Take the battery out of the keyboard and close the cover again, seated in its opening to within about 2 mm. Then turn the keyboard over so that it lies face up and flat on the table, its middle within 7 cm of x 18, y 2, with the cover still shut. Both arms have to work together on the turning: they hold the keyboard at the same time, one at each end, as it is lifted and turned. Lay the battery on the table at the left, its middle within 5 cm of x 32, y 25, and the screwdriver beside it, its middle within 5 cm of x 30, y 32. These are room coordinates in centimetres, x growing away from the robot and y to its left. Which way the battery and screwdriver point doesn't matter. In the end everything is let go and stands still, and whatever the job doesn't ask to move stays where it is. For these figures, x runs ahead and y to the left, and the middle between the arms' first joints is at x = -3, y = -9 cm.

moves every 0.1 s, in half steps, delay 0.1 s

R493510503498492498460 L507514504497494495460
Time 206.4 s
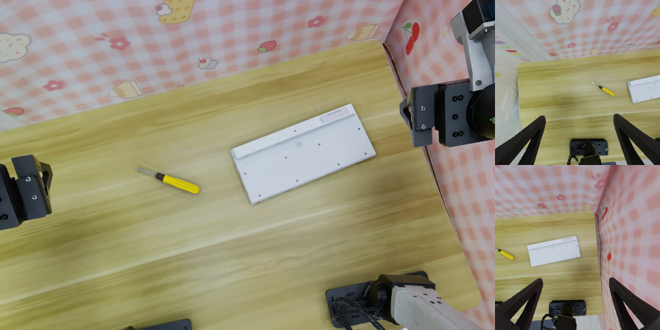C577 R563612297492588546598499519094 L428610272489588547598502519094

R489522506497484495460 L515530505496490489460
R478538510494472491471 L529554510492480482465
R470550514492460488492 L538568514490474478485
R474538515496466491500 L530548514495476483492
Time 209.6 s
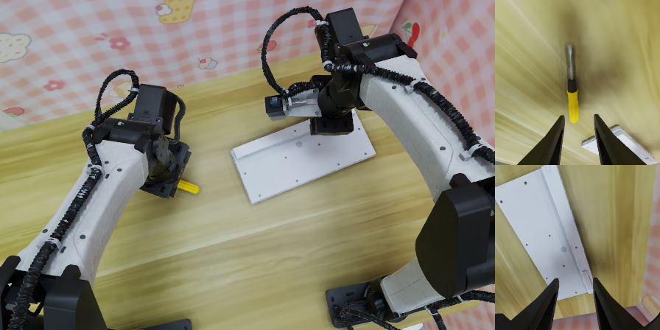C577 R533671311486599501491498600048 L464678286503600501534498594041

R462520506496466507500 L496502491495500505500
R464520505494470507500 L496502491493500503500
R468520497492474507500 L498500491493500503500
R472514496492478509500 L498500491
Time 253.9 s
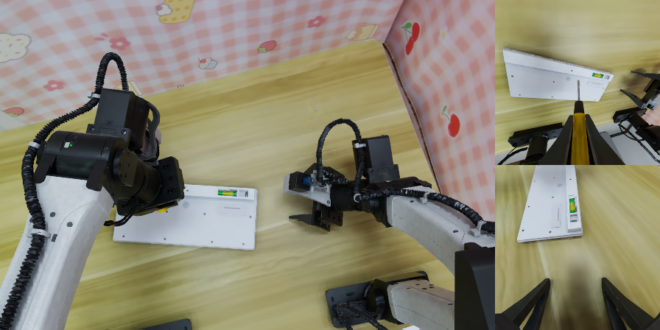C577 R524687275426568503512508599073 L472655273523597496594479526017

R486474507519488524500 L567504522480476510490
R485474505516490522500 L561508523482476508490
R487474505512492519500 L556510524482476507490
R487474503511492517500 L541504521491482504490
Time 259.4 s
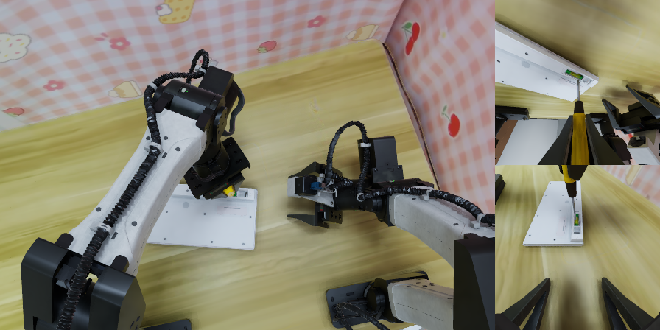C577 R522684275419558504505500600073 L493665277522593471585496552017

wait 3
L500510498496498501490
L501518496493498503490
L501528494491498504490
L501534494489500506490
L501534496489500504490
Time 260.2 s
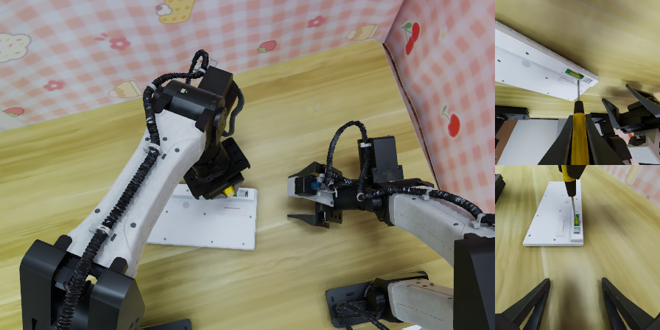C577 R522684275419558504505500600073 L493665276522593471585496552017

L501538496487498505490
L501542496485498505490
L501542494485498505490
L499542494485498505490
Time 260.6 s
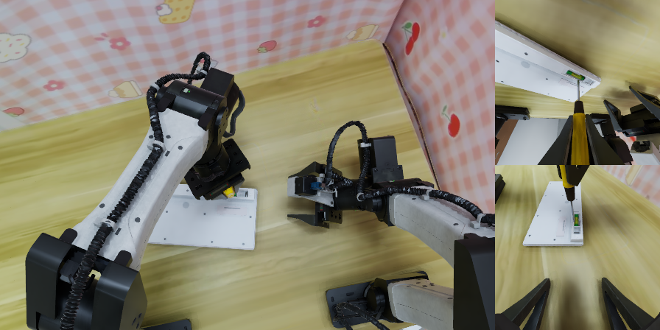C577 R522684275419558504505500600073 L493667276521593469585498552017

L499542494484498507490
L499540494487498505490
L499538494487498505490
L499538494487498505490
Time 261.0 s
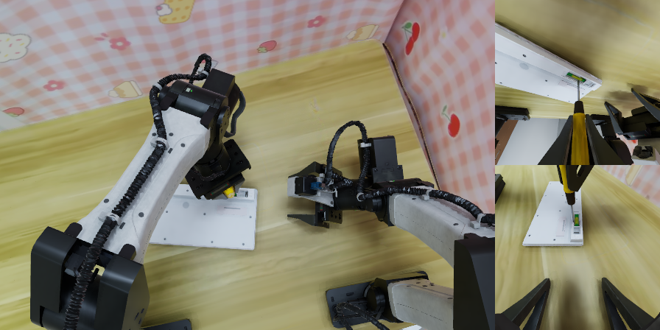C577 R522684275419558504505500600073 L493668276521592468585499552017

L499538494487498505490
L499536494487498505490
L500536492487498505490
L499536494487498505490
L499534494487498505490
L498534491487498505490
L498532491487498505490
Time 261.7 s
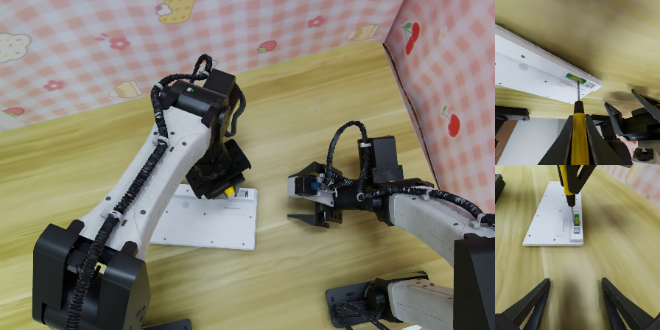C577 R522684275419558504505500600073 L493669276521592467585499552017

L498530491487498505490
L498530491487498505490
L498528491489498506490
L498528491489498506490
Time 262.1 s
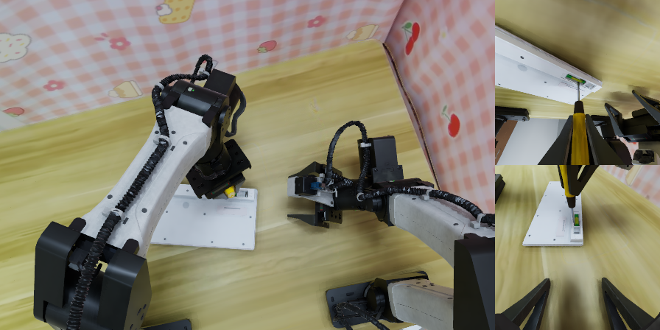C577 R522684275419558504505500600073 L493670276521592467585499552017

L498526491489498506490
L498526491489500504490
L498524491489500504490
L498524491489500504490
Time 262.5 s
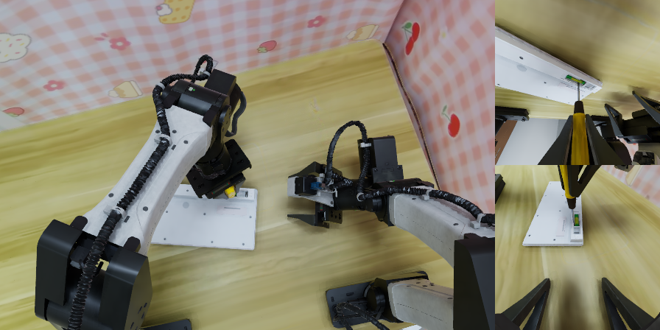C577 R522684275419558504505500600073 L493670277521592467585500553017

L498530491489500504490
L498540489489500504490
L499544487489500504490
L499552485489500504490
L499560485489500504490
L499562485489500504490
L500560488491500504490
L500558488491500504490
L500558488491500504490
L500558488491500504490
L500558488489500504490
L500556488489500504490
L500556488489500504490
L500500500500500500490
hold
L498502498
L498500498
L498498498
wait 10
L498498489512508500490
L499502484524514501490
L499506475536520501490
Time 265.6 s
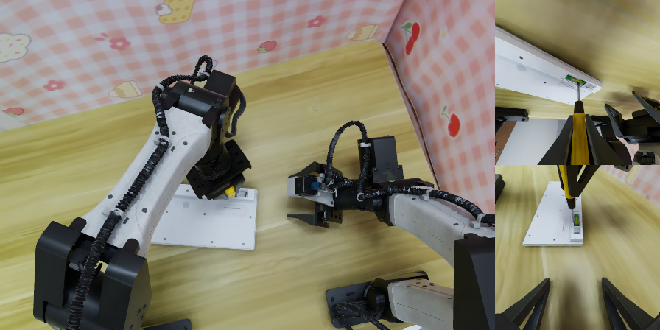C577 R522684275419558504505500600073 L493670276521593469585498552017

L499512473542524505490
L499516473542526505490
L499522475542528507490
L499526475541528509490
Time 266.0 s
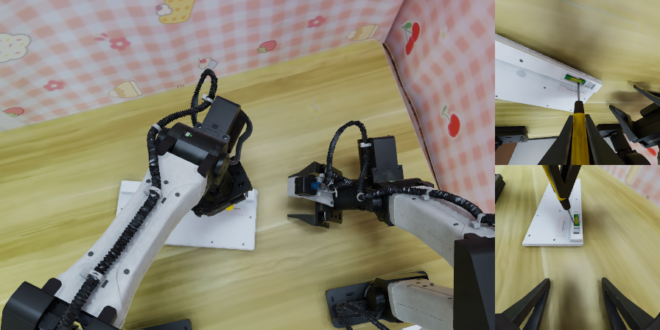C577 R522684275419558504505500600073 L493670273518598489589488543017

L499528475541528511490
L499532477536526512490
L498534479532524511490
L499534484526520512490
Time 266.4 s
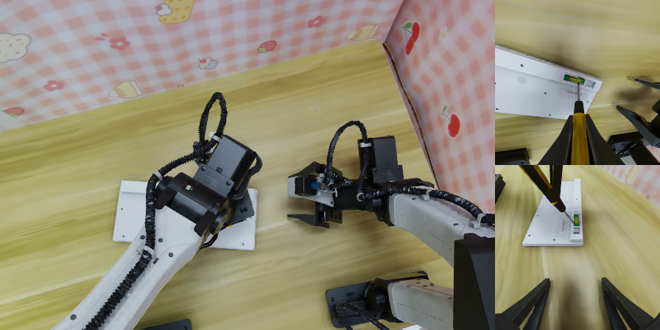C577 R522684275419558504505500600073 L493672269514598512594483528017

L499536484526520512490
L499538484526520514490
L497538483524518513490
L498536489514514509490
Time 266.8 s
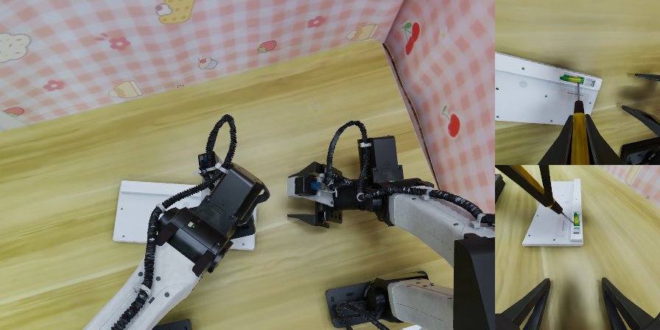C577 R522684275419558504505500600073 L494672267511596525597483520017

L496532491505510507490
L497530493499508506490
L498530491497508505490
L500500500500500500490
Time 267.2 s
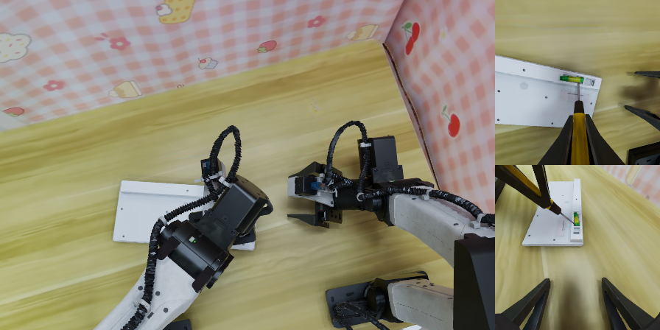C577 R522684275419558504505500600073 L494673266510595530597484517017

hold
L500500500
L500498500
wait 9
L499502496516506503490
L496506491529510508490
L490510488540514512490
L488514489544514515490
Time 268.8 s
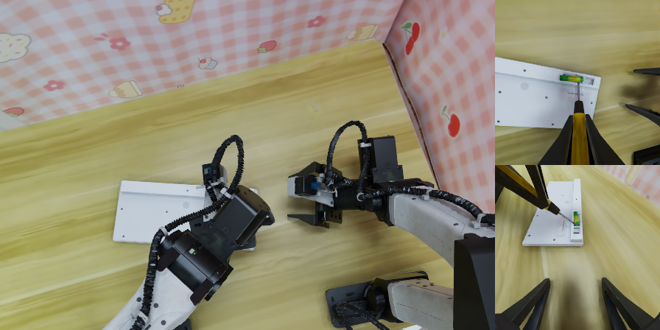C577 R522684275419558504505500600073 L494673265510592538598485513017

L487514493541512517490
L485514495539510516490
L484512497532508515490
L484512499532506515490
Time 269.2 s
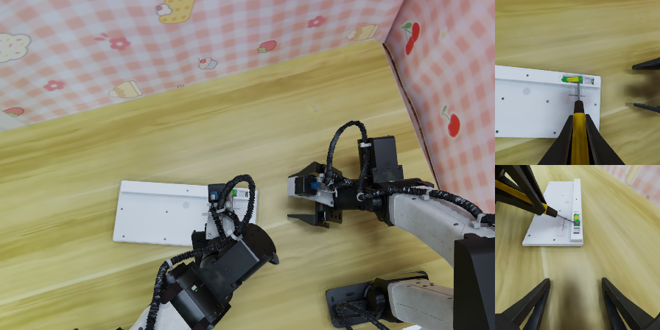C577 R522684275419558504505500600073 L493675263507583556599489503017

L484512499532506515490
L484512497532506515490
L486506499522504513490
L487504501512500509490
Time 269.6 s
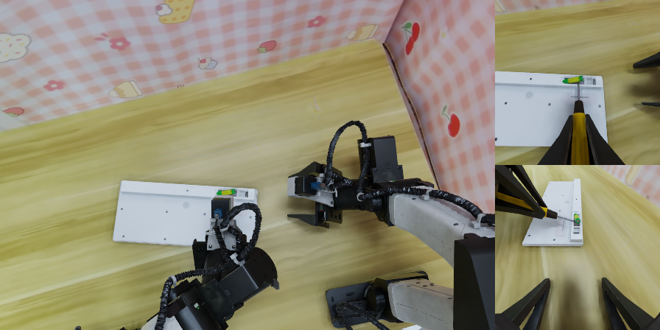C577 R522684275419558504505500600073 L493677262505573568600495499017

L489502504505500505490
L491504502
L500500500500500500490
hold
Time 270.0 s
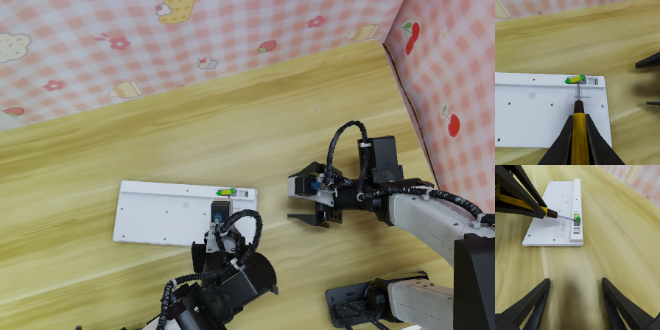C577 R522684275419558504505500600073 L492678262503571570600497499017

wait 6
R491494502498498498495
R485488503497496493495
R466476505495492485495
R452466504490490478495
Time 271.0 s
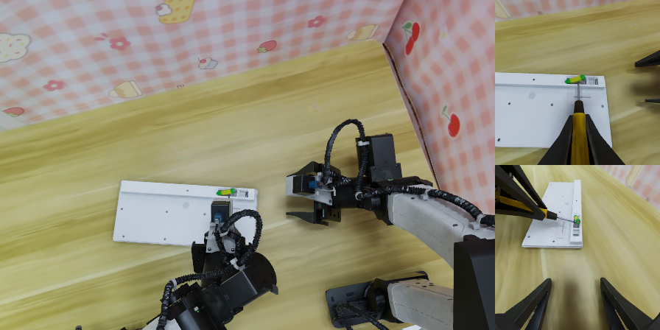C577 R520682277419559503502498600068 L492678262503571570600497499017

R440466504486492469495
R436472503481496461495
R457488499481502463495
R464506499483504462495
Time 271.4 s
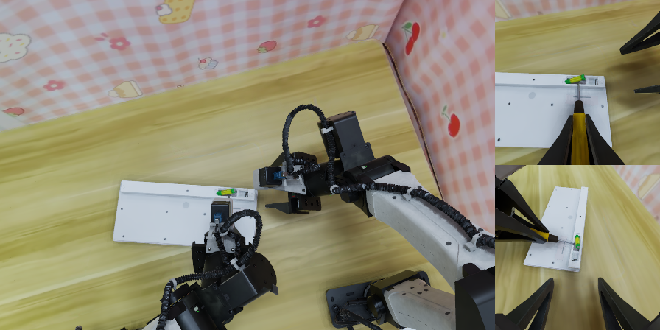C577 R508675278426567496493498600062 L492678262503571570600497499017

R472526496482506459495
R468532497484504460495
R482530498486504470495
R489528502489506473495
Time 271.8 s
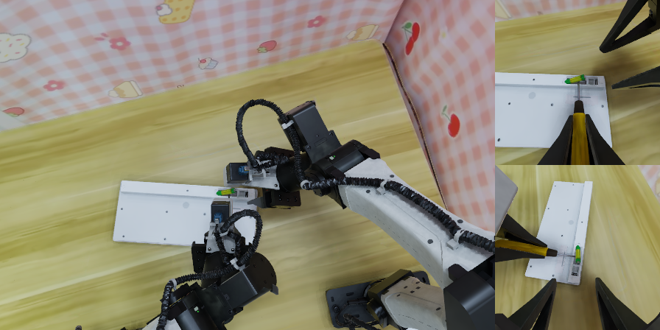C577 R501674278436576491490504599054 L492678262503571570600497499017

R493530503491504476495
R485530501493502476495
R487528501494502478495
R492526500496502481495
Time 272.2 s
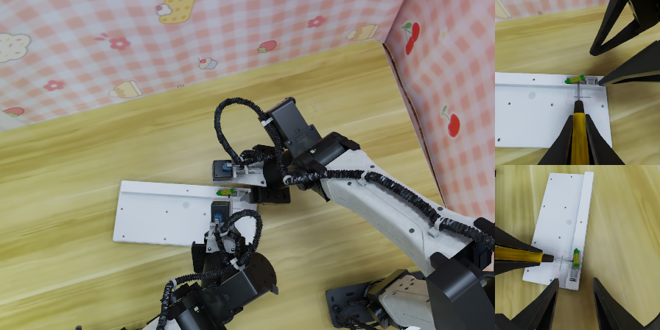C577 R498675279442581489491506599047 L492678262503571570600497499017

R493526503496502481495
R491526502495502483495
R489526502495502483495
R494524501495502485495
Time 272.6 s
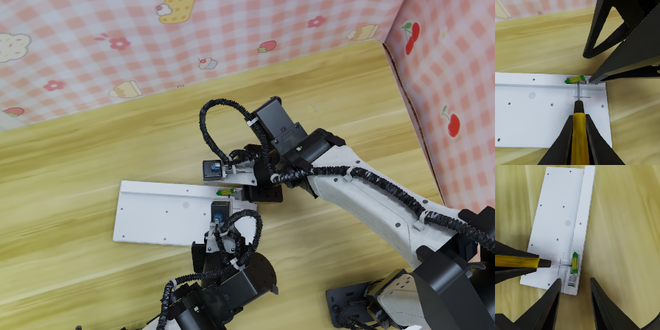C577 R495676279447584489490507599040 L492678262503571570600497499017

R500522500497502487495
R504520499496504489495
R507520497496504489495
R507520497496502489495
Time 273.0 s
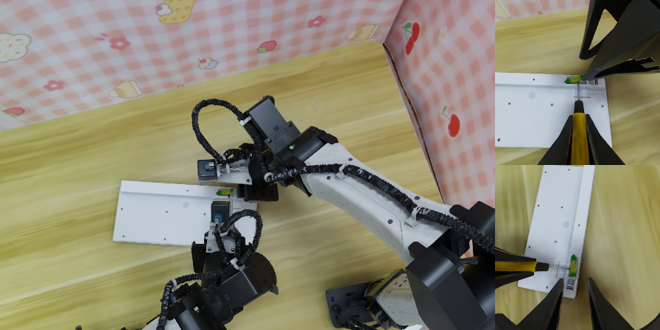C577 R494677280448585489490507599032 L492678262503571570600497499017

R505518497496502491495
R504516499497502493495
R502510500499502496495
R500504500498502498495
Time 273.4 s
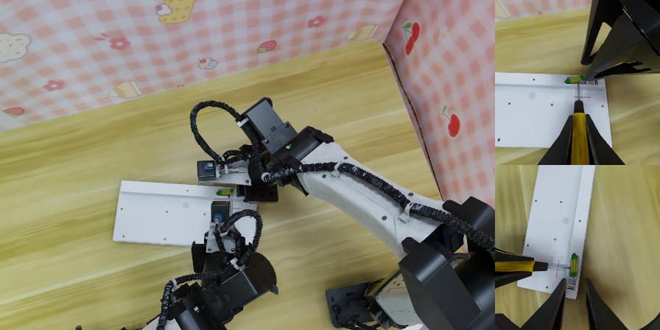C577 R495679279451587488491509599025 L492678262503571570600497499017

R500502500500500498495
hold
hold
hold
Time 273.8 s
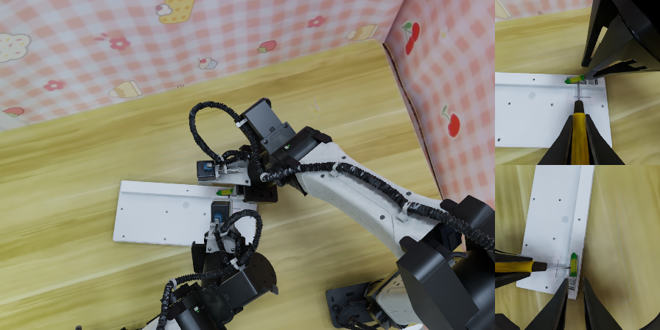C577 R495679279452587488492509599021 L492678262503571570600497499017

hold
R496504497
R493508494
R493510494
R493514494
R493516496
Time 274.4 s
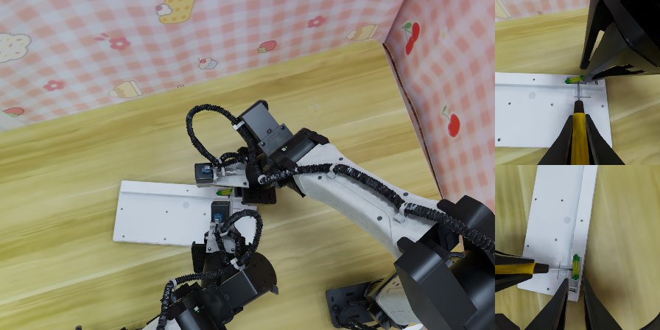C577 R494680278453587487491510599021 L492678262503572570600497499017

R494516499
R496516501
R498514502
R500514500
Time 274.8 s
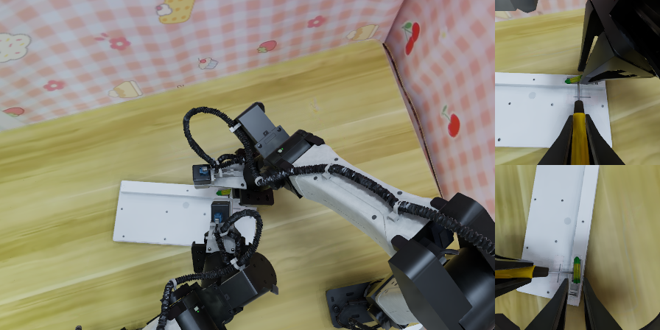C577 R493681278453587487491510599021 L492678262503572570600497499017

R500514498
R502514498
R503514496
R503514496
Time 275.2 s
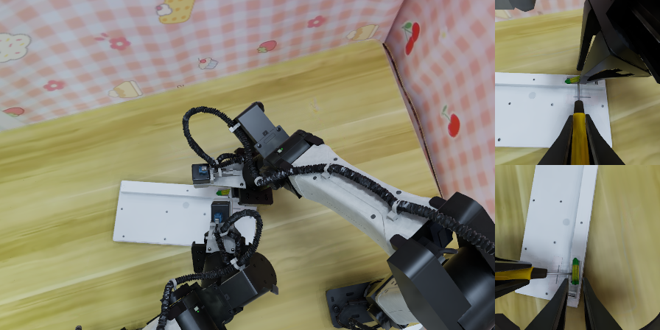C577 R493681278452587488491509599021 L492678262503572570600497499017

R503512496
R502508498
hold
hold
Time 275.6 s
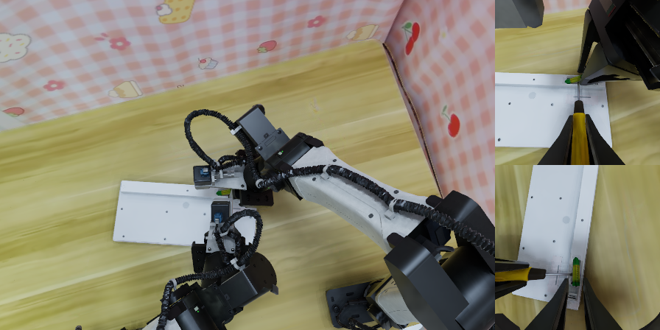C577 R493682278452587488492509599021 L492678262503572570600497499017

hold
R502500498498500500495
R500500498498500500495
R500500498498500500492
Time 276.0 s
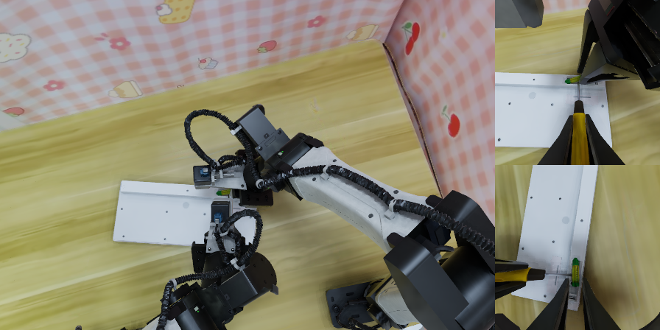C577 R493682278452587488492509599018 L492678262503572570600497499017

R500500498498500500493
R500500498498500500494
R500500498498500500495
R500500500500500500495
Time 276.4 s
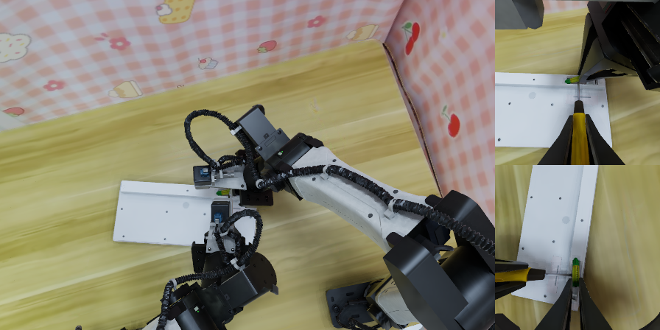C577 R493683278452587488491509599009 L492678262503572570600497499017

R500500498500500500495
R500500500500500500506
R500500500
hold
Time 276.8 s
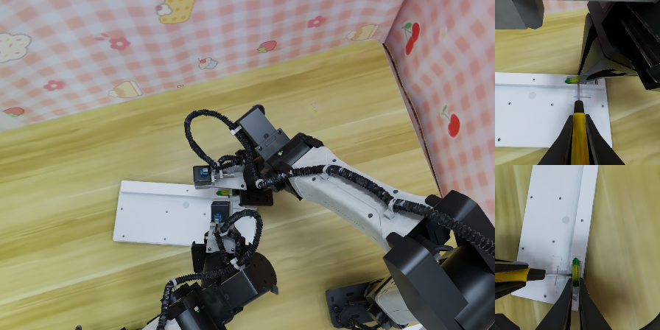C577 R493683278452587488491509599009 L492678262503572570600497499017

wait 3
R504494499
R506490499
R511482498
R515474499
R521454498
R527434496
R532420494
R527412497
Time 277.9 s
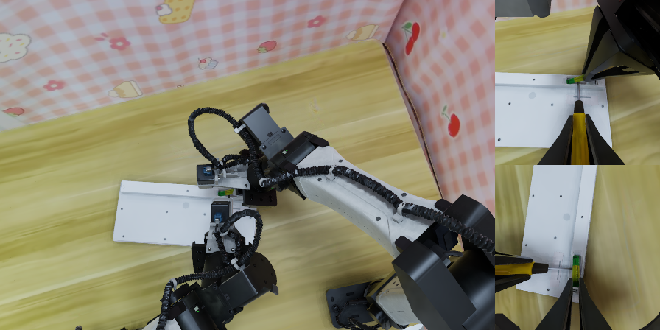C577 R496680278454588488493510599009 L492678262503572570600497499017

R516428499503496505500
R507446504503496507500
R504462503503496507500
R499464504505496507500
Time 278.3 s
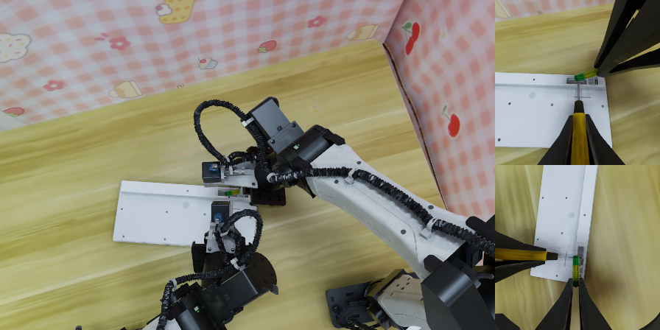C577 R499675277455588487494512599009 L492678262503572570600497499017

R494464507506496509500
R494462509508496510500
R492466509506496509500
R492474507507496508500
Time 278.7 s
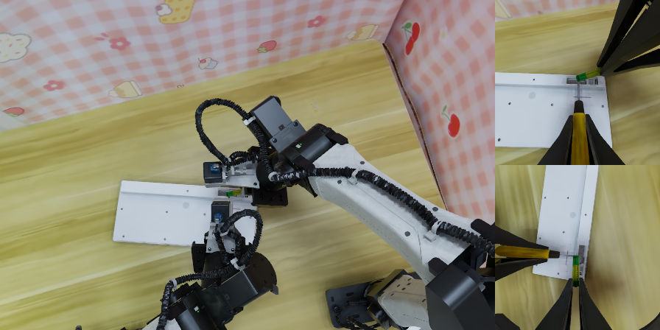C577 R499673277454588487493511599009 L492678262503572570600497499017

R496488501
hold
hold
hold
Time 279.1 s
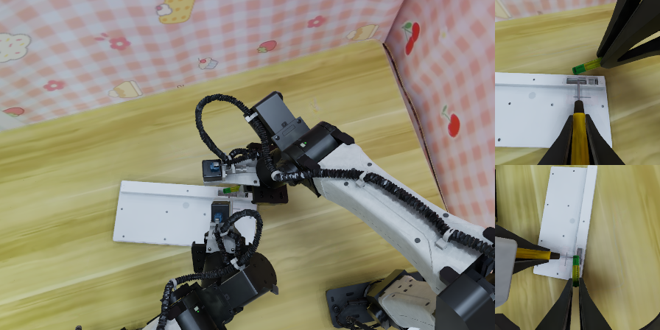C577 R498670278452587488491508599009 L492678262503572570600497499017

hold
L498490498
L499480494
L495456487
L492434482500502498490
L465430491497504493490
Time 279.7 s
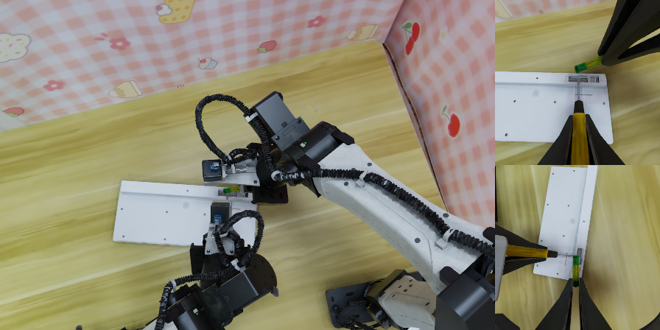C577 R498670278452587488491508599009 L491676261502573568600499498017

L441438500496506491490
L432460502493508496490
L429474499494512499490
L430486494494516501490
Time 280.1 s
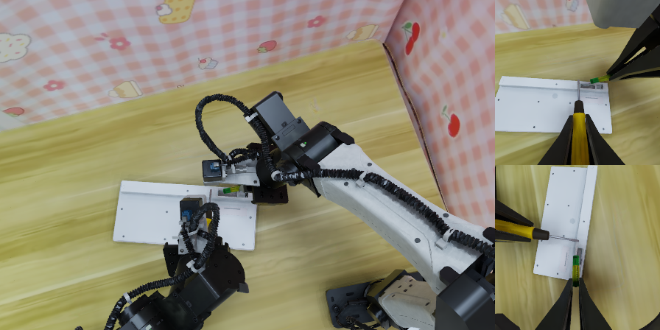C577 R498670278452587488491508599009 L482665262506573568600491500017

L444490494498516502490
L446488495504516501490
L446486497508516502490
L457490499508514500490
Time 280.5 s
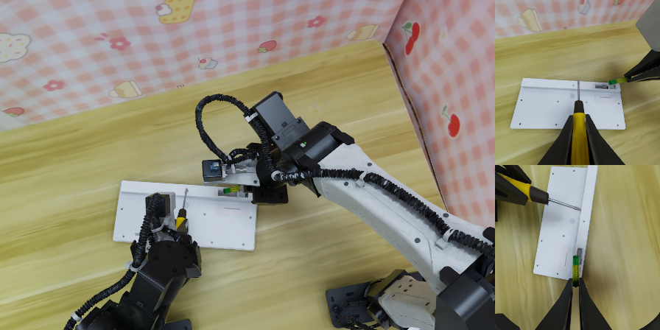C577 R498670278452587488491509599009 L470662262507573567600491499017

L456484503512512500490
L456484507516512503490
R481500502 L434486511517504506490
R461498502504502499500 L430484514521504508490
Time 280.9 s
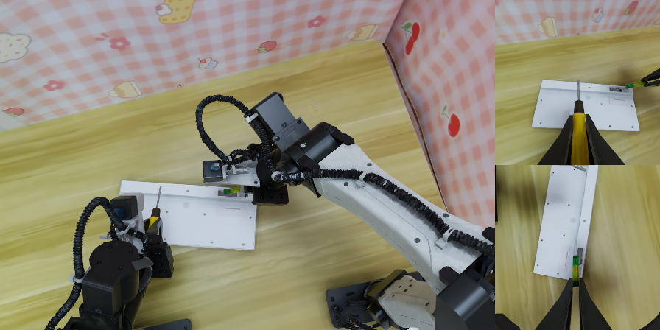C577 R498670277452587488491509599009 L459661262504571570600491503017

R434496505506504499500 L441482518521506508490
R410496512512508500500 L448482522521510508490
R401494526516512501500 L458480526521512508490
R397498536516518503500 L455480531523510509490
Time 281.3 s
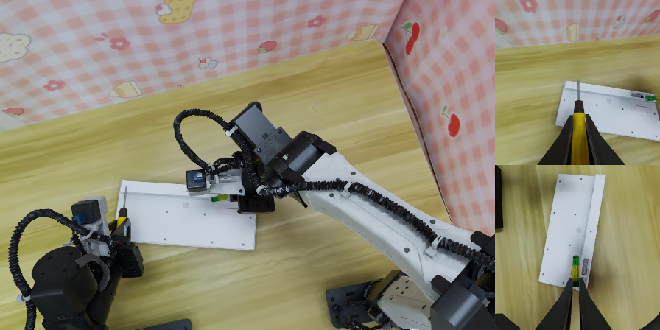C577 R491669274453587488489508599009 L446660262497569573599493510017

R396500540515520505500 L452482535522510511490
R390500538517522508500 L443484537522508511490
R413500537515520507500 L460480535522510511490
R411498537514522509500 L455480538522510511490
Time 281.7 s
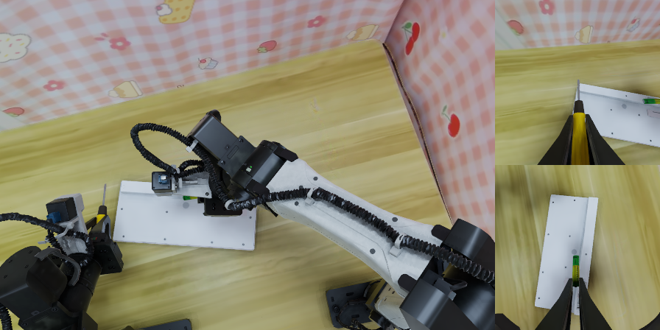C577 R478669274451587494494504600009 L436662263494568573599494514017

R404496537514526511500 L445480540524512511490
R386496537516526513500 L426484540522508511490
R405496533514522513500 L443478537522508513490
R405494535513524517500 L446466542527514516490
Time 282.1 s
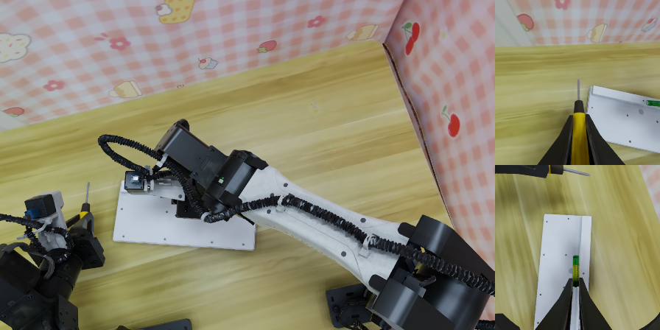C577 R467669274449586500501500600009 L427666264494569572598491516017

R400494536512528519500 L437456546531516519490
R382492537512530521500 L421460547531514517490
R399494532510526519500 L438460542529514516490
R399492532510528520500 L440458543531516519490
